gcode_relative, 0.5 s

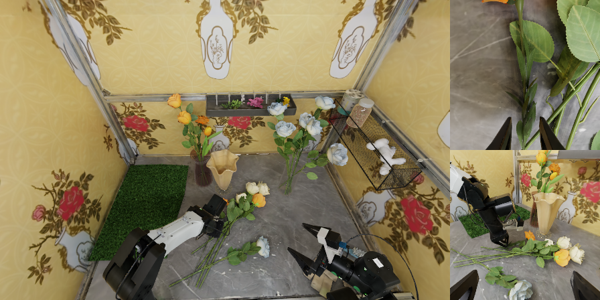R 161 -173 260, 68 73 -12, 73 -68 1, 94. L 290 106 40, 25 -10 -96, -37 -93 0, 29. Camera -50 62 877, 70 -2 -72, -3 -100 0

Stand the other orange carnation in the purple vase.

T1 G91 G1 X0.0 Y0.0 Z0.0 A0.0 B0.0 C0.0 S94.1
T2 G91 G1 X7.0 Y-2.6 Z-2.6 A0.1 B-0.1 C0.1 S29.0
